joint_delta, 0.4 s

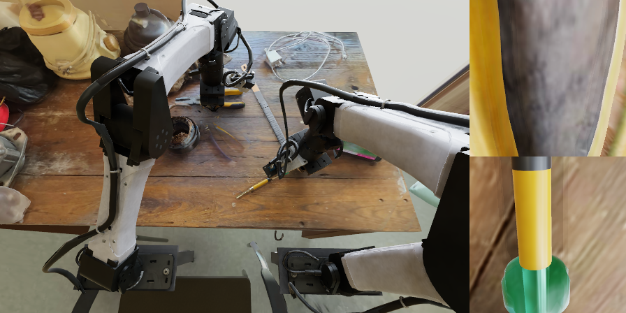R joints 11 95 52 -47 -2 -108, 263 -176 13, 2 4 -100, 87 49 3, 22. L joints -22 144 130 -73 -5 65, 473 61 24, 9 7 -99, -99 -5 -9, 82. Camera 54 -14 559, 38 1 -92, 2 -100 -1

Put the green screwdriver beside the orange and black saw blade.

R499511481506504499478 L502326373497516430500
